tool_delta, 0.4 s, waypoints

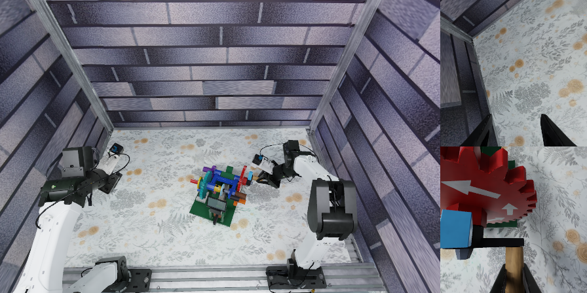R 173 795 466, -61 77 16, 34 8 94, 18. L -377 631 394, -8 74 67, 86 39 -34, 56. Camera 903, 0 78 63, 100 0 0

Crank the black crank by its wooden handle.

R512513484495503497482 L500501501500501500499
